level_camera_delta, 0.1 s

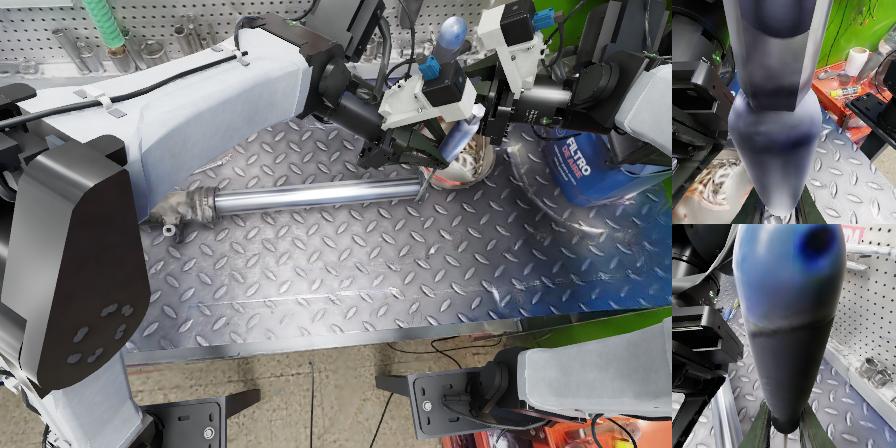R 150 359 334, -89 28 36, 36 -3 93, 21. L 146 372 244, 89 38 -26, -31 9 -95, 21. Camera 552, 4 93 38, 100 -5 0

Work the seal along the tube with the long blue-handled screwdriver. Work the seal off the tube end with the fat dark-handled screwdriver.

R506495514478516506479 L500500500500500500479
